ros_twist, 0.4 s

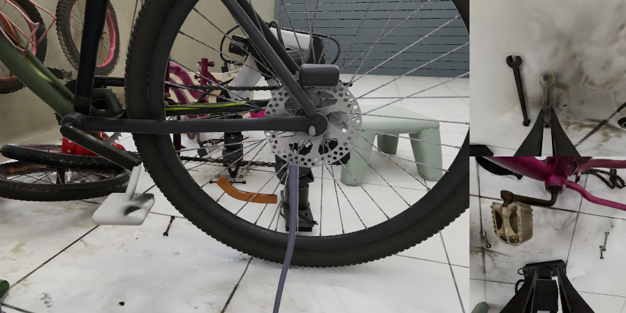R 154 -344 218, 24 -5 -97, -14 -99 1, 29. L 178 63 19, 0 1 -100, 2 -100 -1, 8. Camera 118 1237 470, 4 -95 -32, -100 -5 0

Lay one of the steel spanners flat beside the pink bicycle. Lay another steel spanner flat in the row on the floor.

right_twist: {linear: {x: -0.027, y: -0.101, z: -0.058}, angular: {x: 0.00, y: -0.06, z: -0.01}}
right_gripper: {position: 0.029}
left_twist: {linear: {x: 0.001, y: 0.000, z: -0.017}, angular: {x: 0.00, y: 0.00, z: 0.00}}
left_gripper: {position: 0.000}
